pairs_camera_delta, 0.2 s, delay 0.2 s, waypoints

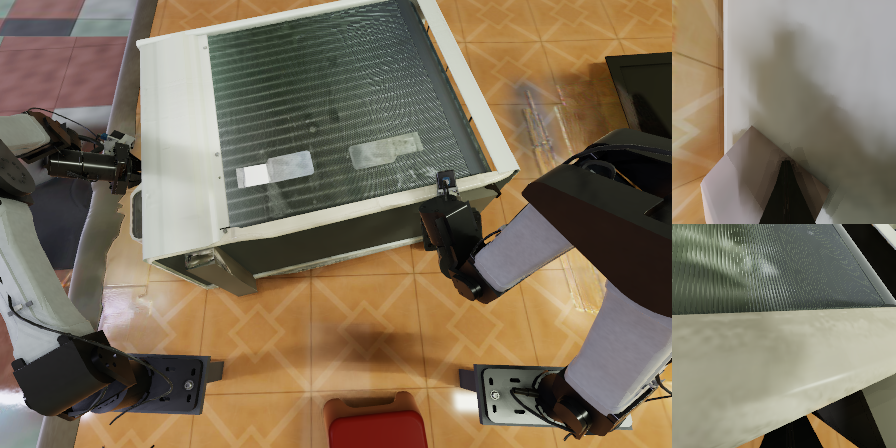R 225 -22 672, 20 -44 88, 95 -12 -28, 0. L -418 -119 779, 75 2 66, 53 -62 -58, 0. Camera 887, -1 -36 -93

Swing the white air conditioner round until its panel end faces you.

R: position x=+38 y=-13 z=-12 rotation rx=+2.9 ry=+6.0 rz=+4.3 | L: position x=+35 y=+23 z=+0 rotation rx=-3.7 ry=+3.0 rz=+0.9
